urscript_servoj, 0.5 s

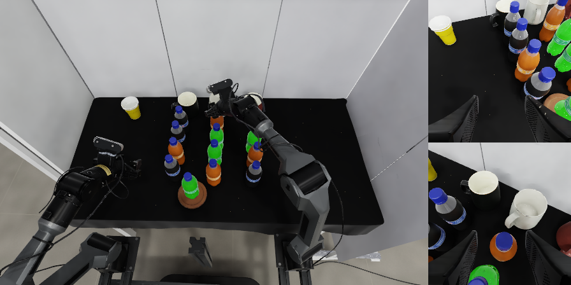R joints 29 109 -97 -2 38 3, 467 -47 212, 64 36 -68, 48 -88 -1, 51. L joints -22 45 -44 3 46 -4, 236 229 224, 68 -22 -70, -31 -95 0, 51. Camera -126 -47 912, 52 2 -85, 0 -100 -2
servoj([0.5091, 1.8960, -1.6849, -0.0382, 0.6557, 0.0453]) # right
rq_move(122) # right
servoj([-0.3876, 0.7918, -0.7751, 0.0589, 0.8071, -0.0709]) # left
rq_move(123) # left

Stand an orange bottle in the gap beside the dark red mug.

servoj([0.5092, 1.9094, -1.6651, -0.0448, 0.6734, 0.0458]) # right
rq_move(120) # left
